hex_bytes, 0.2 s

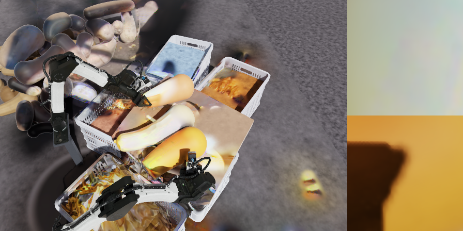R 73 1022 581, 0 30 95, 100 -1 0, 42. L -153 1051 989, 73 68 7, 38 -32 -87, 94. Camera 1098, 0 77 64, 100 0 0

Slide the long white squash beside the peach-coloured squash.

8008008008008008008D57F87FF7F98008008000AD
